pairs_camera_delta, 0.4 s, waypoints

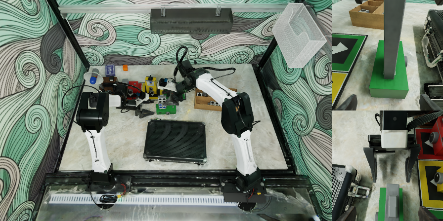R -7 -65 925, -75 41 52, -9 -84 54, 70. L -81 -17 1005, 95 9 31, 9 85 -53, 71. Camera 888, -2 -52 -85

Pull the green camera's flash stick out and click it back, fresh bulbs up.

R: position x=-15 y=+0 z=+11 rotation rx=+0.4 ry=+0.3 rz=+0.4 | L: position x=+22 y=+3 z=+10 rotation rx=+1.3 ry=+0.3 rz=+0.8 grip=+1
